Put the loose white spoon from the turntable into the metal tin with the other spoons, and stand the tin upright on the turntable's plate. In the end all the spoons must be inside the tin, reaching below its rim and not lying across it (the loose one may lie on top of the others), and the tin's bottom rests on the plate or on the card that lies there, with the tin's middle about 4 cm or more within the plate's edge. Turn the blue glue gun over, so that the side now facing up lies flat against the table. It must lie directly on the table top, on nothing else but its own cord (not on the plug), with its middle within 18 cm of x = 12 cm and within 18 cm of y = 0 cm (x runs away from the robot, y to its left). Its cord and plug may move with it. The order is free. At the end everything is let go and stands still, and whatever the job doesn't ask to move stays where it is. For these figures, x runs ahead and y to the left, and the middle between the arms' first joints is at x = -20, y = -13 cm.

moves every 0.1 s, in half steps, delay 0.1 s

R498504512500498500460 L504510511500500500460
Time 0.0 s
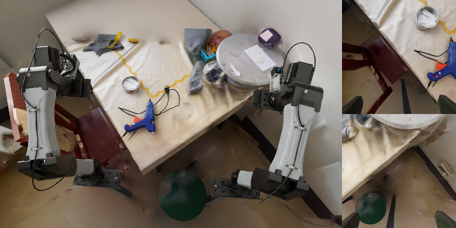C563 R590667350503589545600500492092 L413667362502589545600500495092

R496506523500494500460 L509518522502500499460
R494516556503486501476 L523546553504502500460
R488522584504478500495 L535568577506504500477
R477530615505468502500 L546594598506504500489
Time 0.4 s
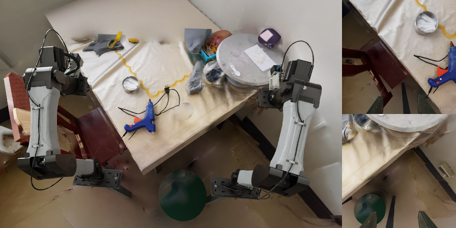C563 R591669355503589545600500494050 L415671368503588548600501493037

R467532634506460504500 L549606607504502499500
R464526648509456505500 L551614611504500499500
R463522650512454504500 L552614613504500500500
R464516641514456503500 L549610607504500500500
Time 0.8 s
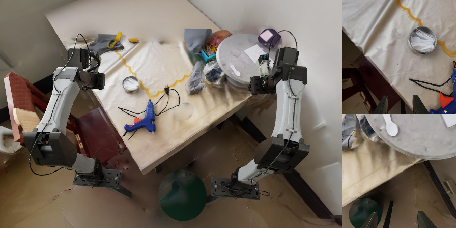C563 R589678377494590543599502511049 L424689389505584553599500489031

R464512631512458504500 L548604604504502500500
R466506615512462504500 L540592590504502500500
R467504600512466504500 L537582578504502500500
R468502577510470504500 L532562563
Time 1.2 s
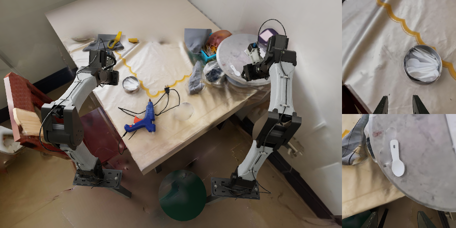C563 R586684398485589544596502528049 L431706407507582557599501487031

R470496566510474504500 L528548553504500500500
R474492549510478503500 L520522546506500500500
R475490536510482503500 L516500541509500501500
R477488522508486503500 L511482532511500500500
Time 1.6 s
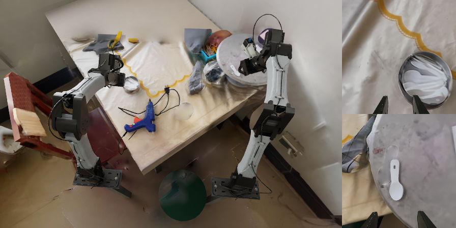C563 R585687407480588544593503537049 L435718412507584555599501487031

R478486515508490503500 L510474530513500499500
R480488510505492502500 L509472527511500500500
R480490510505492502500 L507474523509500501500
R480488510505492502500 L509474522509500501500
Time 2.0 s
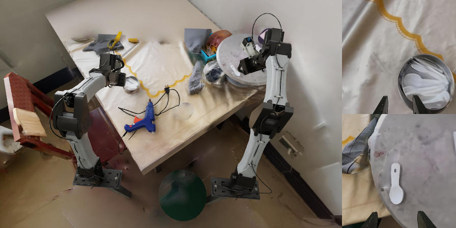C563 R585686408479587544592503539049 L435719413507583555599501487031

R482490509505494502500 L509474522508500499500
R482490509505494502500 L509474522508500499500
R482490509505494502500 L509474522508500499500
R482490509505494502500 L509474522508502499500
R482490509505494502500 L509474522508502499500
R482490509505494502500 L509476522508502499500
R482490509505494502500 L508476520508500499500
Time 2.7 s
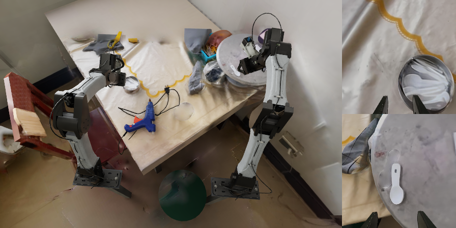C563 R584686408479587544592502539049 L435718414506583556599501487031

R485490510505494502500 L508476520508500499500
R492494507 L508476520508500499500
R498498505 L508476520508502499500
L508476520508502499500
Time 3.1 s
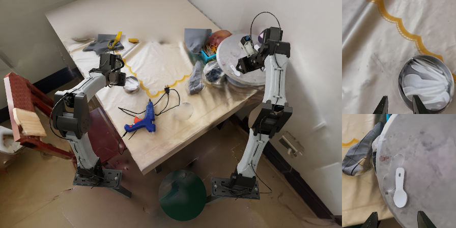C563 R582685409477586545591502541049 L435718414506583556599501487031

L507480519506502500500
L509482516506500500500
L509484516506500500500
L508484514
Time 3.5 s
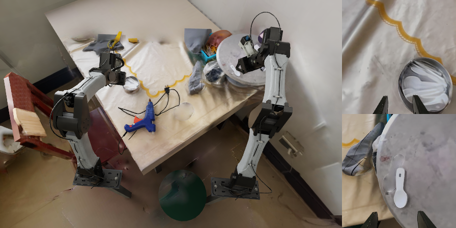C563 R582685409477586545591503541049 L435717414506582557599501487031

L505484513
L503484514
L503486514
L505484513
L505484513
R496514506 L503496518
R493528514 L502506521
R487554516496504501500 L500522522
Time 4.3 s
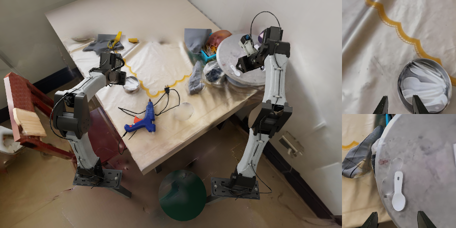C563 R582685411477585548591501542049 L436717415507582558599501487031

R479574513490506502500 L497536519
R482576503488506503500 L496544512
R490566497490506502500 L497550503
R501566491489506500500 L497556497
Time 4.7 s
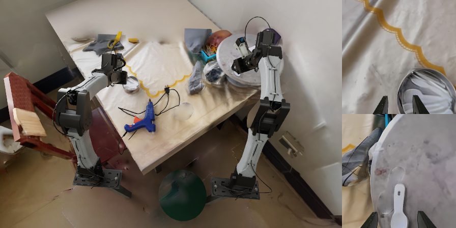C563 R580693416476584549590501543049 L436721419507579560599501487031

R502560488491506499500 L496558495
R503548486493506499500 L495550493
R501544480489506500500 L497540493
R501544476485506500500 L497526493
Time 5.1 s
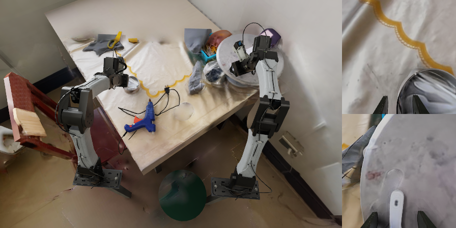C563 R580699418476583551591500542049 L436727419507580560599501487031

R501544476485506500500 L498518494
R501544476485506500500 L495516493
R501544476485506500500 L495516493
R501544476485506500500 L495516493
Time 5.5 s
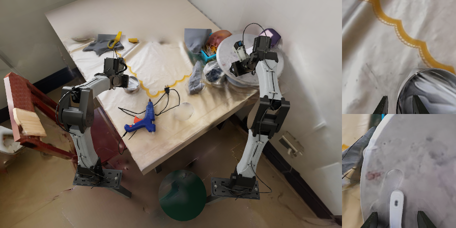C563 R580699418476582551591500542049 L436728419507580560599501487031

R501544476483506500500 L498516494
R501544476483504500500 L498516494
R501542476483504500500 L498514494
R501542476485504500500 L498512494
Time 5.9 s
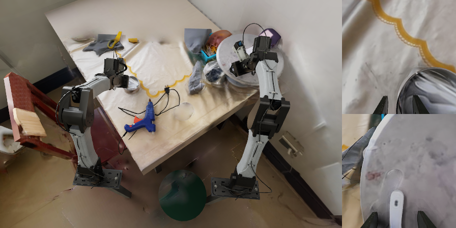C563 R580699418476582552591500542049 L436729419507580559599501487031

R501542476485504500500 L499510496
R501544476482504499500 L499510496
R501544476482504499500 L499510496
R501542476485504500500 L499510496
R501542476485504500500 L499510496
R501544476482504499500 L499510496
R501544476482504499500 L499510496
R501542476485504500500 L499508496
R501542476485504500500 L499506496
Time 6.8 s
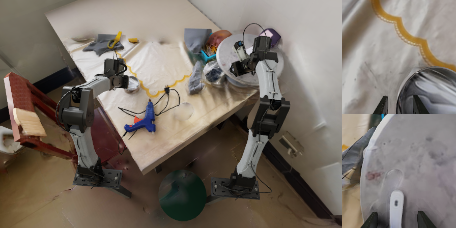C563 R580699418476582552591500542049 L436730419507580559599501487031

R501544476483504500500 L499504496
R501544476482504499500 L499504498
R501544476482504499500 L499504498
R501542476485504500500 L499504496
R501542476485504500500 L499504498
R501544476482504499500 L499504498
R501544476482504499500 L499504498
R501542476485504500500 L499504498498502501495
R501542476485504500500 L499504498498502501495
R501544476482504499500 L499504498498502501495
R501544476482504499500 L497502499498500501495
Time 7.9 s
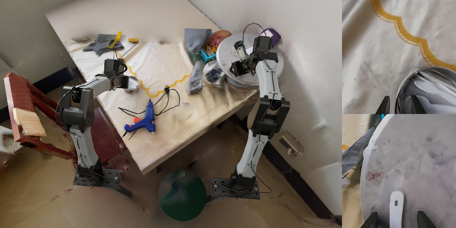C563 R580699418476582552591500542049 L436730419507580559599501487026

R501542476485504500500 L497502499498500501495
R501542476485504500500 L497502499498500501495
R501544476482504499500 L497502499498500501495
R501544476482504499500 L497502499498500501495
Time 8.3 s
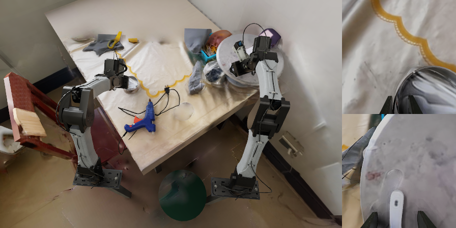C563 R580699418476582552591500542049 L436730419507580559599501487020

R501542476485504500500 L497502499498500501495
R501542476485504500500 L499502498498502501495
R501544476482504499500 L499502498500502500495
R501544476482504499500 L502500499500502500495
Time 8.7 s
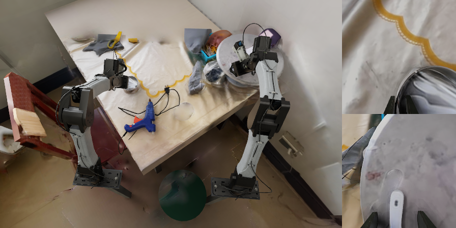C563 R580699418476582552591500542049 L435730419506580559599501487013

R501542476485504500500 L504502499500502500495
R501542476485504500500 L506502498500502500495
R501544476482504499500 L506502498500502500495
R501544476482504499500 L506502498
